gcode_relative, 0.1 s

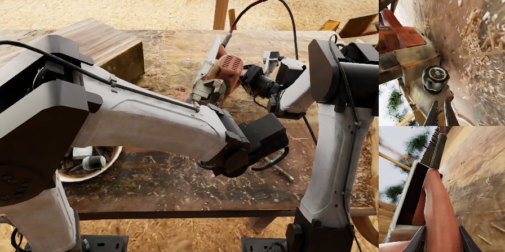R 538 -165 79, 75 65 -14, 25 -47 -85, 43. L 260 -58 99, 78 10 -62, -63 11 -77, 10. Camera -77 1 542, 63 -1 -77, 1 -100 2

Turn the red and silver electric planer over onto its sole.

T1 G91 G1 X0.0 Y0.0 Z0.0 A0.0 B0.0 C0.0 S0.0
T2 G91 G1 X0.5 Y-0.8 Z-3.7 A2.2 B-0.8 C-0.7 S9.6
